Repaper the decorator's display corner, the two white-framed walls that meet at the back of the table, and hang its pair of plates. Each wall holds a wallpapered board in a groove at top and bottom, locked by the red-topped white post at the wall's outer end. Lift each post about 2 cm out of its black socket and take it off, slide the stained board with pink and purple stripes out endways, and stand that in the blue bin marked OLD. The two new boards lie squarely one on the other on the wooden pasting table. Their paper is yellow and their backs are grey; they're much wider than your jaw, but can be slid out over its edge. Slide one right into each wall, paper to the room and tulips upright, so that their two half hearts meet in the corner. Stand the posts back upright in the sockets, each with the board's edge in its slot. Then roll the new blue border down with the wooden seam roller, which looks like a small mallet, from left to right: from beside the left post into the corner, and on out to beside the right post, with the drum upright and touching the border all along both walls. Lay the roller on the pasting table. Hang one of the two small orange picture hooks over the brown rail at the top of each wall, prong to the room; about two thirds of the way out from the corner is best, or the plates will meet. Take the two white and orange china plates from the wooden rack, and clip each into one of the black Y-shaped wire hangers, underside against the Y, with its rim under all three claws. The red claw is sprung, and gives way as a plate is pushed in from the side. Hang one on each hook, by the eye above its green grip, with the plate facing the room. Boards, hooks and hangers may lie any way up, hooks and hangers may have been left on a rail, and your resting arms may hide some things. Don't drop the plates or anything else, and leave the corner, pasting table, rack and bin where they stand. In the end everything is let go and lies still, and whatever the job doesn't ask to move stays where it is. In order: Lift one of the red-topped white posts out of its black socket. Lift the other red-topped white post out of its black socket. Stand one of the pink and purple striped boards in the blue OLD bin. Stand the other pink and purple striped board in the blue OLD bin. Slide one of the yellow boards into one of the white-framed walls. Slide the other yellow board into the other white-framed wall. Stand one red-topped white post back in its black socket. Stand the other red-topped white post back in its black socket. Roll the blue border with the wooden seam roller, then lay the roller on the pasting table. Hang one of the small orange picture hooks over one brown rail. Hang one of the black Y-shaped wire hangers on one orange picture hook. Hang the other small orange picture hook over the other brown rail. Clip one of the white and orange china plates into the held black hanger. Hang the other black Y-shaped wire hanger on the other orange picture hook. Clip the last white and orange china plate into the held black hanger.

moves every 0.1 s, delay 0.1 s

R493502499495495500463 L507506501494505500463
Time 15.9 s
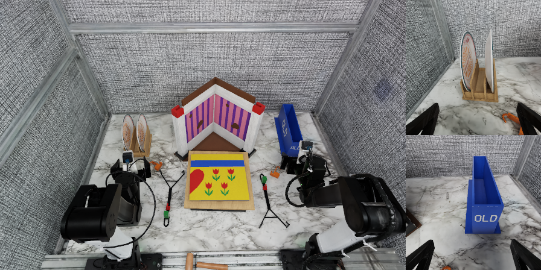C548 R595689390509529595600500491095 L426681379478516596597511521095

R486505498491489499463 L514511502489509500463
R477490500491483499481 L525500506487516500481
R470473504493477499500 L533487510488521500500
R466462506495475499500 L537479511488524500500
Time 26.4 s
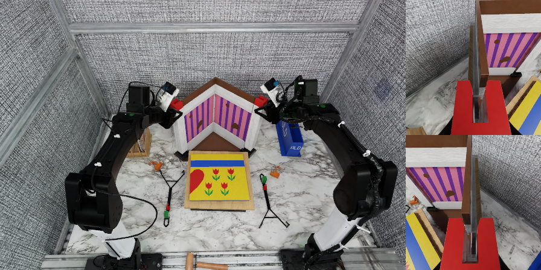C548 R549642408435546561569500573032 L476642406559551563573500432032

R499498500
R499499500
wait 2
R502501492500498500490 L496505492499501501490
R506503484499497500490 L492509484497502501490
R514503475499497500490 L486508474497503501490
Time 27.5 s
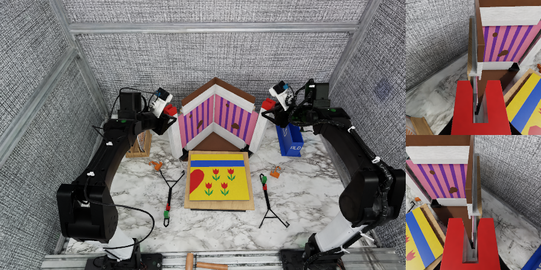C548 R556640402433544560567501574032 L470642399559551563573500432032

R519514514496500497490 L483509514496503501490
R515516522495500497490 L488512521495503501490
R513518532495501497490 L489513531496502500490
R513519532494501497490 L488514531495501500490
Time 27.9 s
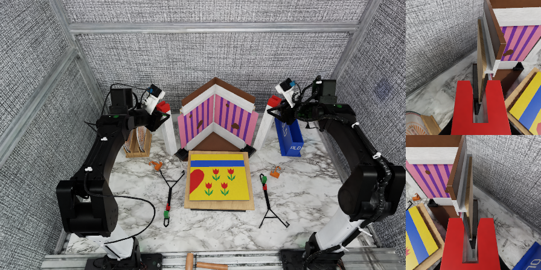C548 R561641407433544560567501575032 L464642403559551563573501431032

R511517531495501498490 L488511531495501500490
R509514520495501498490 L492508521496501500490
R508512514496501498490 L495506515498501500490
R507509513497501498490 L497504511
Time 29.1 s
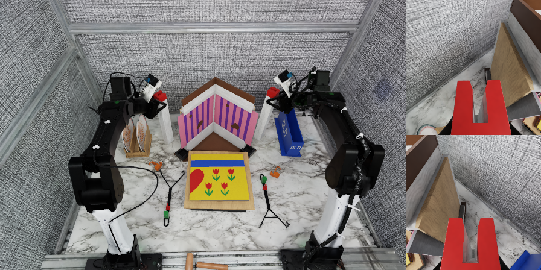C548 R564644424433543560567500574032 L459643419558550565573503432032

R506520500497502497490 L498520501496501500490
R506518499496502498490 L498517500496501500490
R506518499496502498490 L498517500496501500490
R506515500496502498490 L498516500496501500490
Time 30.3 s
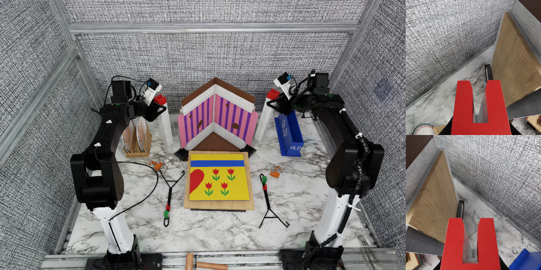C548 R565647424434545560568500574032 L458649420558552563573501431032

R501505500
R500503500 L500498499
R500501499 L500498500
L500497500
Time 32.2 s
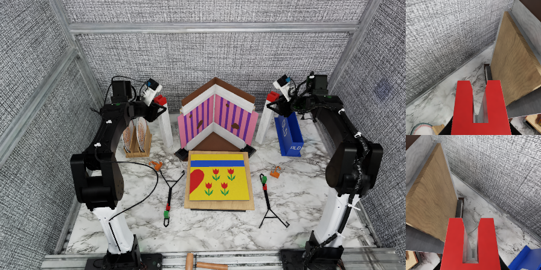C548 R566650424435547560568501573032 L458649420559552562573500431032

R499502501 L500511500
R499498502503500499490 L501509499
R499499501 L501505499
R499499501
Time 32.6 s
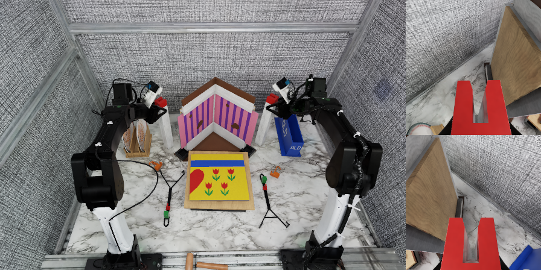C548 R566653424435547560568501573032 L458652420559552562573500431032

R499500500 L500500500501500500490
R499500500501500499529 L500499500501500500529
R499500501501500499529 L500499499501500500529
R499499500501500499520 L500500499500499500520
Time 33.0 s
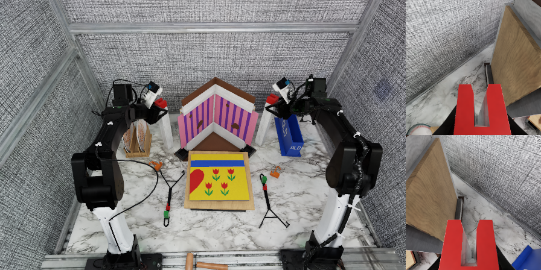C548 R566653424435546560568501573050 L459652420559551562572501431050

L500503498
L499506498497499500500
L499508498497499500500
L499508498497499500500
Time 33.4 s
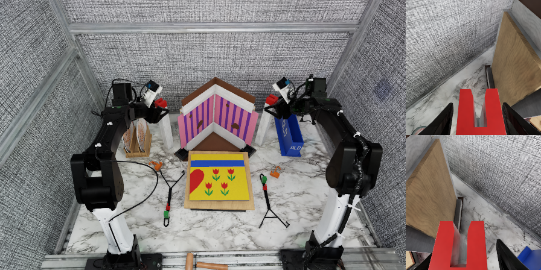C548 R566653425435546560568500574059 L459650420559550564572502431060

L500507498497499500500
L499503500
L499502500
R504508492494501500500 L496509491494499501500
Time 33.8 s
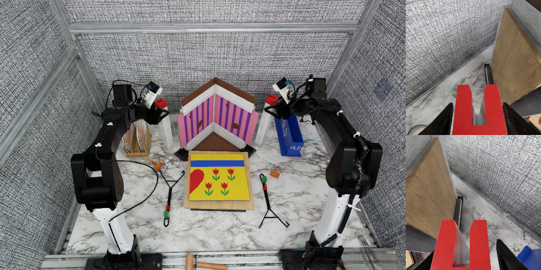C548 R566653425435546560568500573059 L459651420559551563572501431060

R506515484489500500500 L493516483489500501500
R512508477490500501500 L486507477491500501500
R518497473493500501500 L480494475495500500500
R519485474498501501500 L481478478504498499500
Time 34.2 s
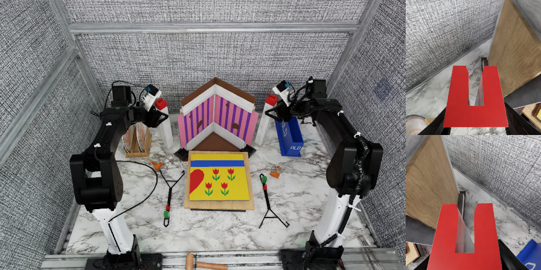C548 R568656421436551557568504573059 L456655416558556559573495432060

R514475476503501501500 L487467482511498497500
R493476476506500503475 L508475480514498495474
R477480477508501504475 L524483479516498493474
R477487486507500504486 L523491487512499494486
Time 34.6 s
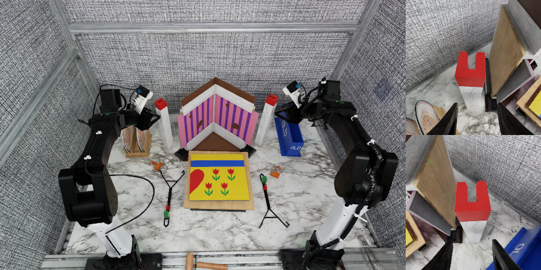C548 R573651413438550561571502570042 L453649408556551565576498436042

R472489491507500505500 L525491495512500494500
R475492495506500505500 L521490503513499495500
R476498492504500505500 L521496500511499495500
R478495493504500505500 L519495499510499496500
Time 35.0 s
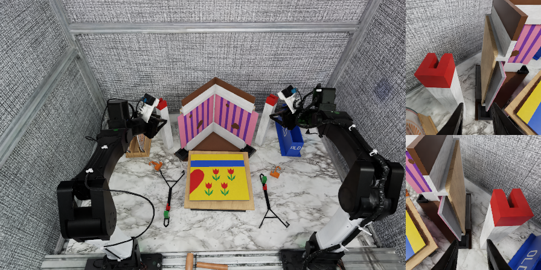C548 R565650408436544563570501571035 L461650402560542568576498434035

R483492496504500504500 L515490502510498497500
R487491497504500503500 L510489502508499498500
R489492498503499503500 L508490501507499499500
R490494497502499502500 L507493500505500499500
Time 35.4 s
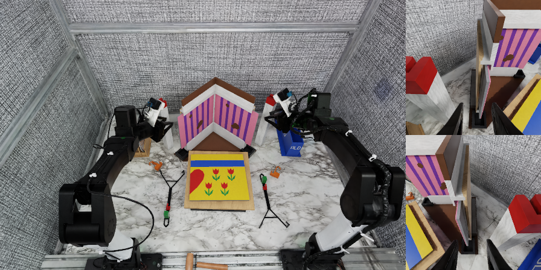C548 R560649405434541563569500572035 L467650401562537569575499434035

R490495497 L507496499504501500500
R489495496502498502500 L507497499503501500500
R490495495502498502500 L508497498503502500500
R491496496 L507498498503501500500
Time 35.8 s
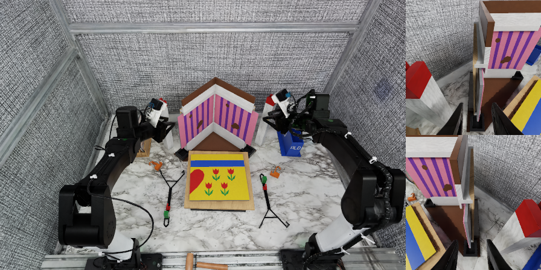C548 R558648404433539563568500573035 L469649400563535569574499433035

R493496498 L505497499503501500500
R494496500 L503497501503500500500
R495497501 L502496502503500500500
R496497500 L501496502
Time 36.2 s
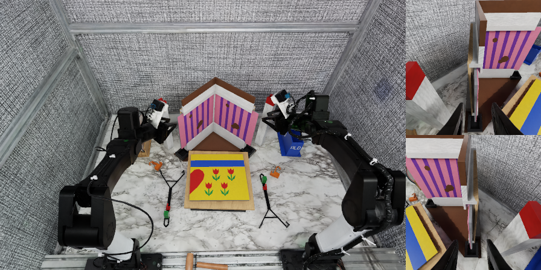C548 R557648403433539563568499573035 L470649399564535569573499432035

R496497500 L501497502
R496498500 L501497502
R497498500 L501497501
R498498500 L501498501
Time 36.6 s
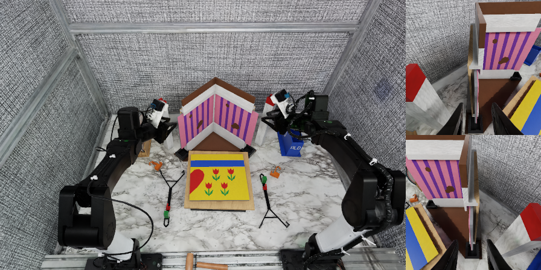C548 R556648403432538563568499573035 L470649399564534569573500432035

hold
hold
hold
hold
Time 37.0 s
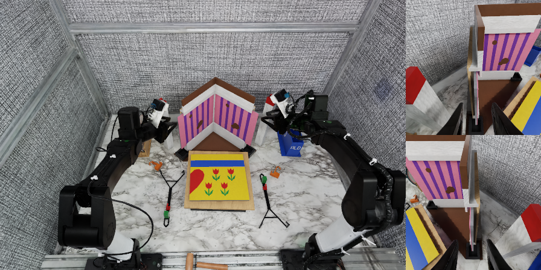C548 R556647403432538563568500573035 L470648399564533569573501432035

R498505505 L501500506500499500500
R496510510499500500500 L503500513501498500500
R491513515 L508504518
R487518519498501500500 L511509522
R486513519499502500500 L513510521
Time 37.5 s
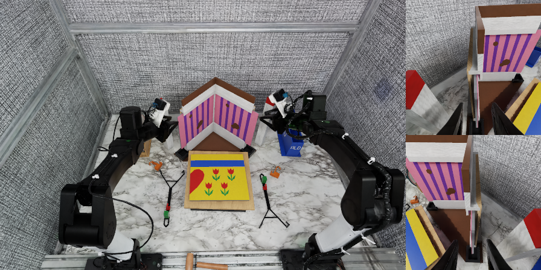C548 R554648404431537562567500574035 L472649401563533570574502433035

R487503517502503500500 L512506518
R491499515502503500500 L510500515
R494502515502503499500 L508498515501499499500
R497506514 L505500514
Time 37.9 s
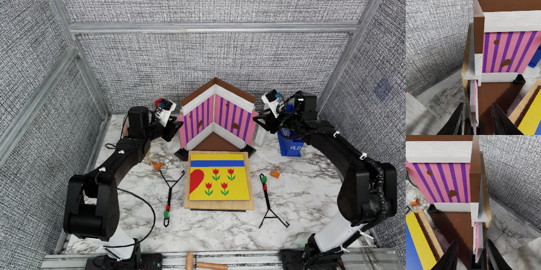C548 R549650406430536562566500575035 L476652404563533570574501433035

R499509513 L504502512
R501509511498502499500 L503503510
R502508510 L502501509
R502507509499502499489 L501501508499500500489
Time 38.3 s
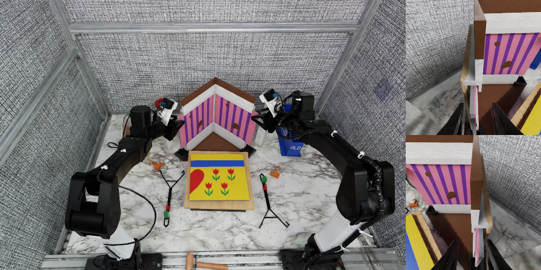C548 R547650407431536562567500574035 L477652405563533570574501433035

R502507508499502499489 L501501508499500500489
R502507508499502499494 L501501508499500500494
R502506507 L501503508
R502503505 L500504506
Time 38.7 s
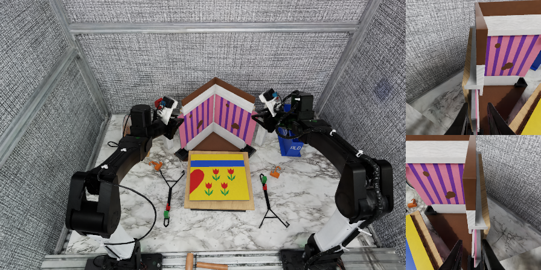C548 R548651408431537563567500574025 L477651406563532571574501433024

R502500503 L500504502
R501498502 L500502500
hold
R501501500500500500490 L500500500500500500491
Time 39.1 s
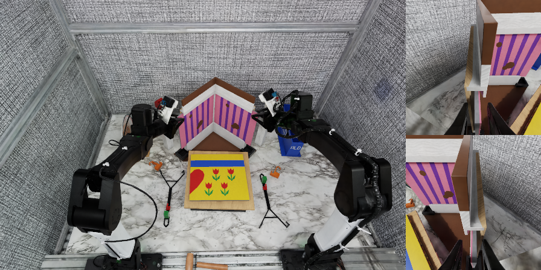C548 R548651409432537563568500573025 L478652407563533570574501433024

R500501500499500500490 L500500500500500500491
R500502500499500500494 L500500500500500500495
hold
hold
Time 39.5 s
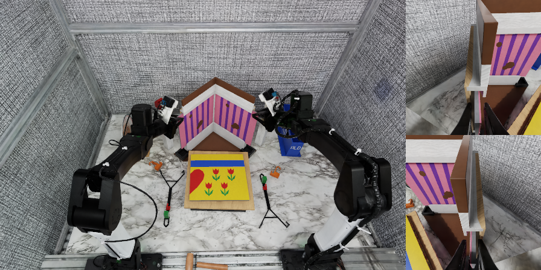C548 R548651410432537563568500573016 L478652407563533570574501433016

hold
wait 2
R501501499500500500485 L500500500500500500485
R500501499500500500485 L500500500500500500485
R500501499500500500495
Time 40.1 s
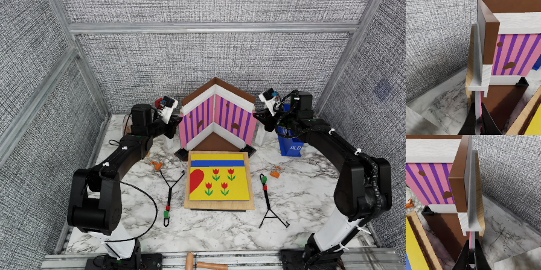C548 R548651410432537563568500573006 L477652407563533570575501433006

R500501499499500500495
R500501499499500500495
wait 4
R502495493502498500495 L498494494503502500495
R504489487504496501495 L496487488505503500496
R509491480503496500495 L491490481504504500496
R512493472502495501495 L488493473503505500495
R518494466501494501495 L483495465502506500495
R520495462501493501495 L481496461502506500495
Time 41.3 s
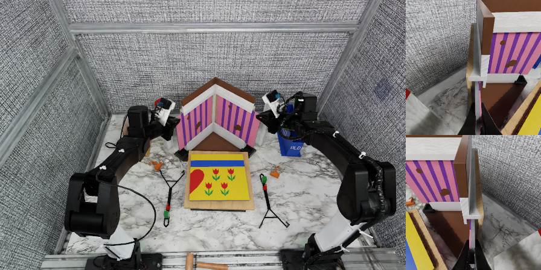C548 R552651406432537564568500573006 L474652404563533570574501433006

R522496459501493501495 L479498458501506500496
R523498456501493501495 L478499455501507500495
R515498464501493501495 L486500464501507500495
R514498464500493502495 L486501463500507500495
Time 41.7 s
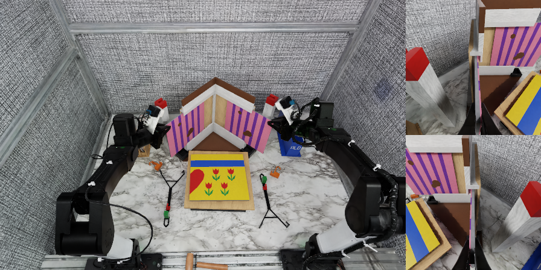C548 R560651399432538563568500573006 L467652395563534570574500433006

R516500463500493502495 L485503461500507499495
R511500466500493502495 L489503464500507499495
R513498462500492503495 L488502461500507499495
R515497461500492503495 L486501460500508499495
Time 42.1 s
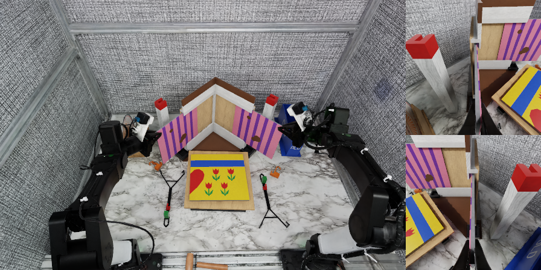C548 R570651390432538563568500573006 L458652386563534570574500433006

R510497466500493503495 L491502464500508498495
R511500463499493504495 L490500461500508498495
R512502464499493504495 L490500462501508498495
R508503466498493505495 L493500464500508497495
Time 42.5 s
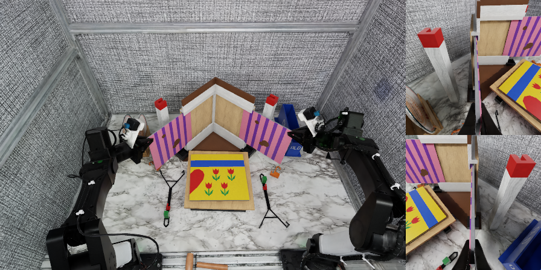C548 R577651384432538563568500574006 L451651379563534569574500432006

R507501468499494505495 L495500467501508497495
R505498472500495504495 L497501471501507497495
R505497474500496504495 L497501473501507496495
R503495477500496504495 L499500476501506496495
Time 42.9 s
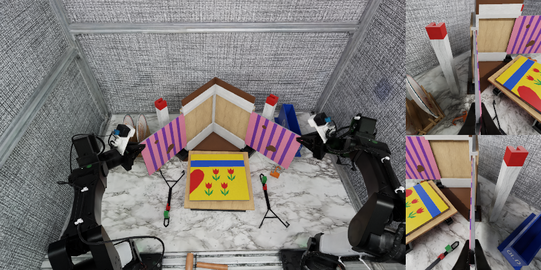C548 R583652378431538562567501574006 L446651372564534569573500432006

R500492481502496503495 L501500479501506497495
R500489488504496502495 L501499484502504498495
R501488493505497501495 L499498488503502500495
R503487496506498501495 L497496492503501500495
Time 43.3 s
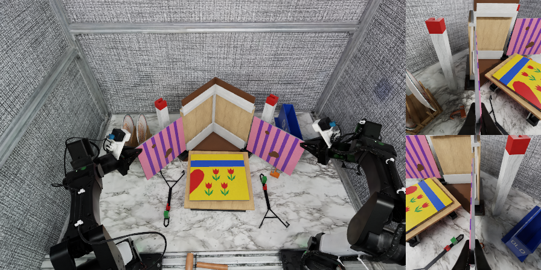C548 R586654374431540560567504574006 L444652369565534567572497431006

R504489497505499501495 L496496493503500501495
R505491498505500500495 L496497494
R502491498504499501495 L498496495503500501495
R500491499504499501495 L500495495503501500495
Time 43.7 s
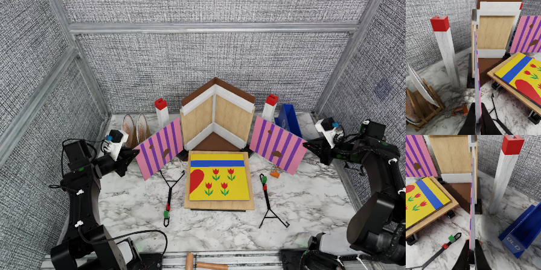C548 R588653374433540562568503573006 L442653368563535569574498433006

R499491499504498501495 L502495495503501500495
R499491499504498501495 L502495495503501500495
R499491499504498501495 L502495495503501500495
R498491498504498501495 L502495496503502500495
R498492498503498502495 L502496496503502500495
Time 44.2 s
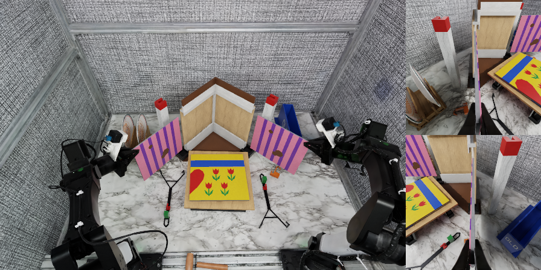C548 R589653374433540562569501573006 L441652368563535570574499433006

R497494498503498502495 L502498497
R498495499 L502499497
R498497499 L502500498
R499498499 L501501498
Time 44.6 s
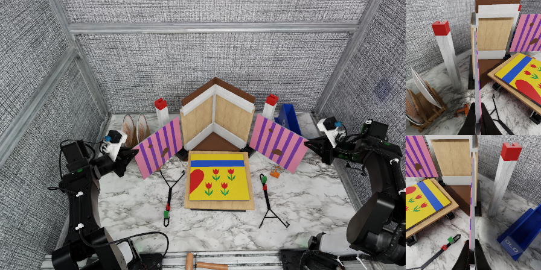C548 R588651373431538562567501574006 L441651367564533570574501432006

L501502499
L500502499
L500502500
L500502500
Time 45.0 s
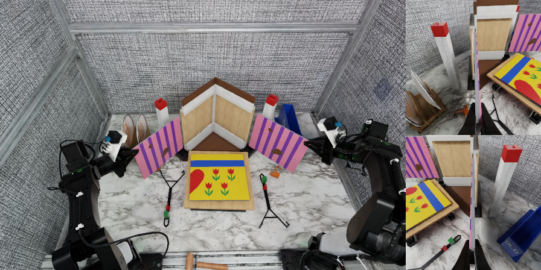C548 R588651373431537562567501574006 L442651367564533569573501432006

hold
hold
hold
hold
hold
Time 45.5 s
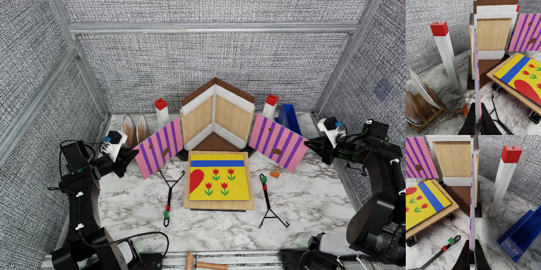C548 R588651373431537562567500574006 L442651367564533569573501432006

hold
R510492494498507502495 L509495495500506500495
R520484488496514504495 L517489490500513500495
R531476490497521503495 L525475492504518501495
R534474495497525502495 L529461496509520503495
R533474506498527501495 L535457499512521504495
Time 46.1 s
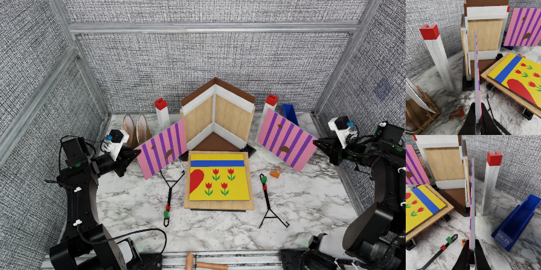C548 R594645370440535572577501564006 L445648366571533563566502425006

R535474515499528500495 L538458501513521505495
R534471527501530500495 L542463503513521504495
R535469535502531500495 L544467504513521504495
R534471544503531501495 L543474504513519504495
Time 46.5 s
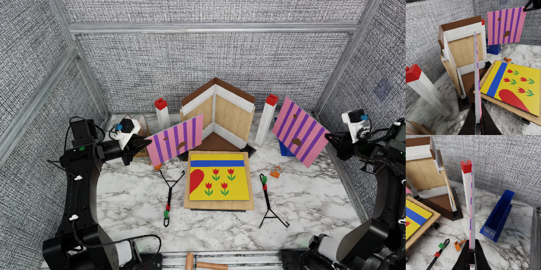C548 R602637373458535584590503544006 L458636366582530550547516413006

R531473549505529502495 L540477506513517504495
R529479546505526503495 L532482506512514504495
R529485549504526503495 L533484506512514504495
R527486551504526503495 L536487505512514504495
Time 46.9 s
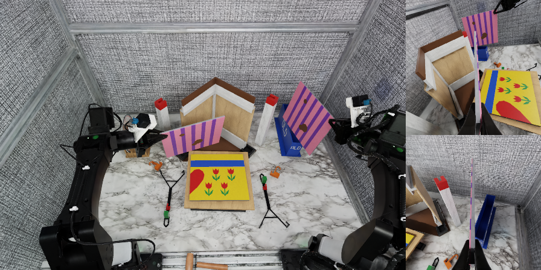C548 R606632384476534591597505524006 L471630367589529536529526408006

R523484547505523501495 L533490504510513503495
R521489546504524500495 L535493503511513503495
R520494545502526500495 L537495504511514503495
R518495539502523499495 L532496504510512503495
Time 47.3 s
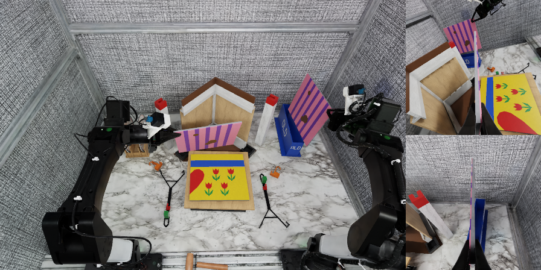C548 R609632397490535593599509507006 L483629367593528523513533406006

R515495536502521498495 L534499501509514503495
R513493533503518497495 L535503499508515504495
R510489529504515497495 L531504498507513503495
R505492521503509498495 L535508495506515504495
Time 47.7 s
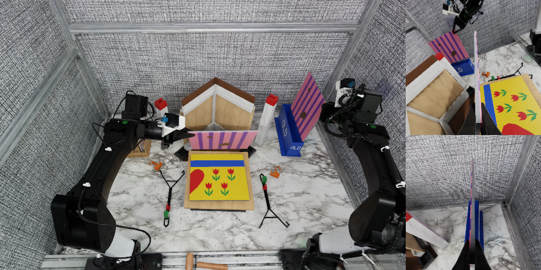C548 R609634406501539592599509495006 L494630366595529509497539408006

R503496513502505499495 L535511494506515504495
R502497510502502499495 L531508497506513503495
R502497509502502499495 L531511495505513503495
R502497509502503499495 L527510496504512503495
